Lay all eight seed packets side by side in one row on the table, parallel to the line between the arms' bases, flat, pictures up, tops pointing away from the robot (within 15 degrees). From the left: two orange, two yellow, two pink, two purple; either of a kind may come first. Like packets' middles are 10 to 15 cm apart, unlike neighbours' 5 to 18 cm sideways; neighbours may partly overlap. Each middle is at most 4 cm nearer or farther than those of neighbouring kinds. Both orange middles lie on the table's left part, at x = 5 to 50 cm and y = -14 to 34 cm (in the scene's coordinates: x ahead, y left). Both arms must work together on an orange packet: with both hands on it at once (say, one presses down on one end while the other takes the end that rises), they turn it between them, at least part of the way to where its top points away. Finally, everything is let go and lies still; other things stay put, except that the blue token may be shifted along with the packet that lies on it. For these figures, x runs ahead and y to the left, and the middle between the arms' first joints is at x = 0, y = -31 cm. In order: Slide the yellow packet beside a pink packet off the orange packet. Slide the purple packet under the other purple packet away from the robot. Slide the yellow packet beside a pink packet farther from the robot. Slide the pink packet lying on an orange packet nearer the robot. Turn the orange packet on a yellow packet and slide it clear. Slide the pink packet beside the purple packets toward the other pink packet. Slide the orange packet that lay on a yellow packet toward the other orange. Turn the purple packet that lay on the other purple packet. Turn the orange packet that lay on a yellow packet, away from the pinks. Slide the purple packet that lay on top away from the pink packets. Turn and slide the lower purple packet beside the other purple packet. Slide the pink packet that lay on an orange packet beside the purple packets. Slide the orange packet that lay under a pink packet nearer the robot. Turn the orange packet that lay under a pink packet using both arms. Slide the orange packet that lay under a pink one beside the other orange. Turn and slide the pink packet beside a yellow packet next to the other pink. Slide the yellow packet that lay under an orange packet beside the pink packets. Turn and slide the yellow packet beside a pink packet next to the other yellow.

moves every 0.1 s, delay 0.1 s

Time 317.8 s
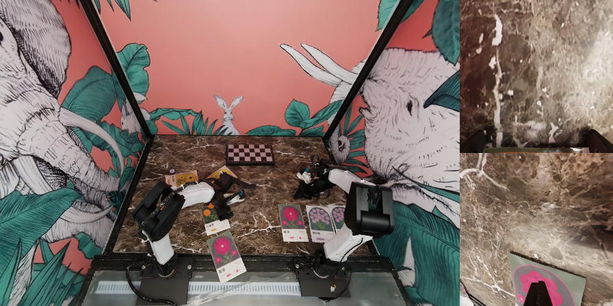C550 R584707357452588504588548496000 L497719346527596508532499405089

L450501480498501504500
L450501481498502504500
L450501480499504504500
L450501479499506505500
L458501479500513505500
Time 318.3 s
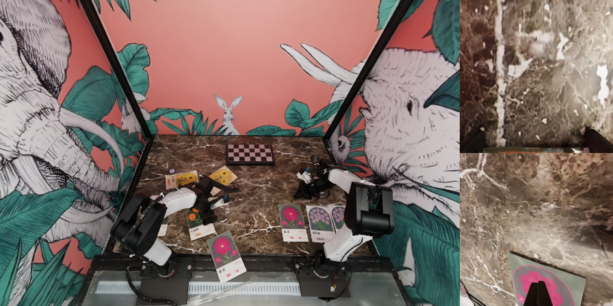C550 R584707357452588504588548496000 L482719341527596509533499406089

L467501480500519505500
L475501481500523504500
L477502480499524504500
L475502481497521504500
L472503481496518504500
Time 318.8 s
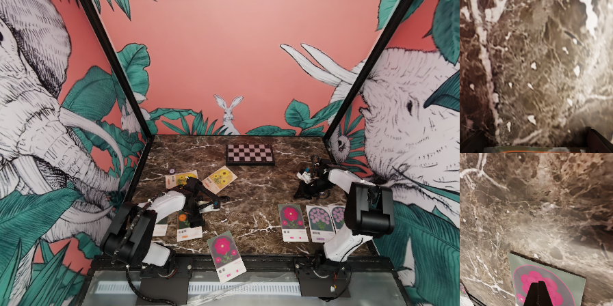C550 R584707357452588504588548496000 L472719338527596506514502401089

L472503483496512504500
L474502485496509504500
L481502487497506505500
L486502488498504505500
L493500489498503505500
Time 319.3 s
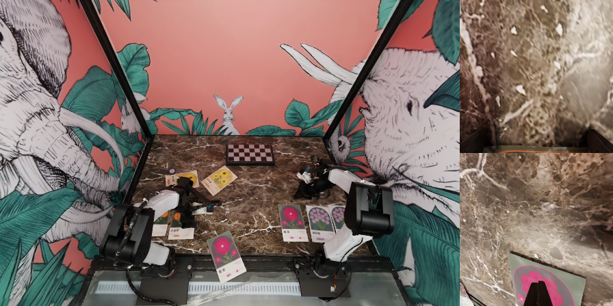C550 R584707357452588504588548496000 L466719336529596502503501400089

L496499490498502505500
L495485490498501505500
L494472491498500505500
L501468480496497507500
L510468473497494509500
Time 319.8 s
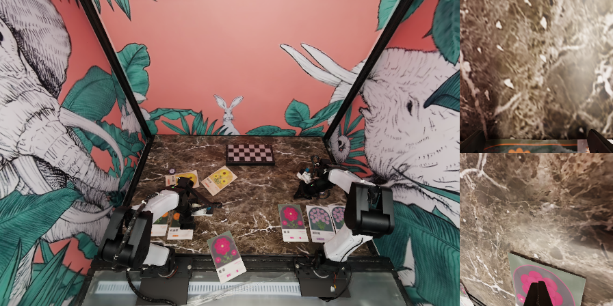C550 R584707357452588504588548496000 L465715334524597500501500400089

L512477464495491510500
L511486460493486511500
L511491461494483513500
L512494463494482513500
L513495463496481513500
